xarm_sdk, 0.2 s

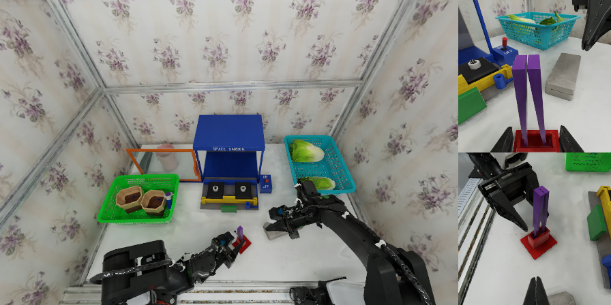R 199 -130 142, -8 81 -58, 100 9 -1, 0. L 182 -12 87, 67 -71 -22, -73 -68 -3, 45. Camera -60 -4 860, 66 2 -75, 0 -100 -3
right.set_servo_cartesian([199.2, -129.7, 141.6, -179.1, -54.9, 94.4])
right.set_gripper_position(0)
left.set_servo_cartesian([182.3, -12.0, 87.5, -172.0, -77.1, -54.8])
left.set_gripper_position(400)

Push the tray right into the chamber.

right.set_servo_cartesian([199.2, -129.6, 141.9, -179.1, -55.0, 94.5])
left.set_servo_cartesian([166.7, 3.6, 101.4, -176.6, -70.0, -49.9])
left.set_gripper_position(409)
